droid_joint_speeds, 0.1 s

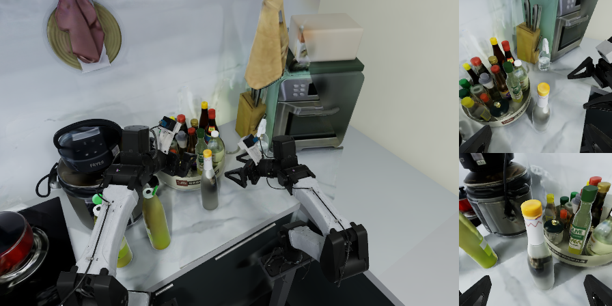R joints -7 40 36 -22 -46 -12, 254 -159 253, 70 64 -31, 64 -76 -13, 94. L joints -30 69 79 -37 24 12, 277 7 366, 49 -76 -42, -84 -54 -1, 94. Camera -370 167 973, 65 -32 -68, -44 -90 0

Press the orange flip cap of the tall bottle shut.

[0.00, -0.05, -0.04, 0.04, 0.00, 0.02, 0.00, -0.02, 0.00, -0.02, -0.05, 0.02, -0.04, 0.00]
